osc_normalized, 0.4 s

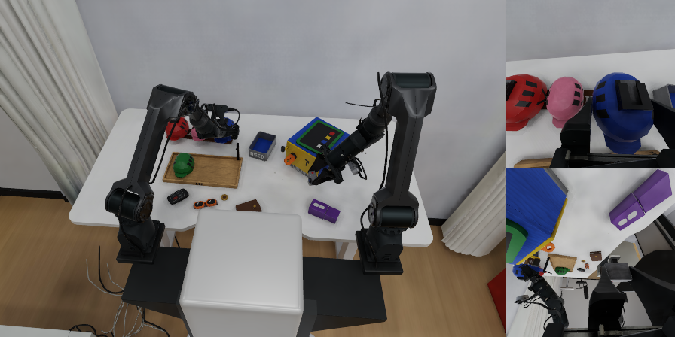R 245 -167 148, -13 62 -77, -97 -22 -2, 38. L 531 152 73, 74 -11 -67, -14 -99 1, 87. Camera -478 -11 983, 67 3 -74, 5 -100 0

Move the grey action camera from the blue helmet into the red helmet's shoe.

[0.000, 0.000, 0.000, 0.000, 0.000, 0.000, 1.00, -0.003, 0.004, -0.006, 0.000, 0.000, 0.000, 0.09]
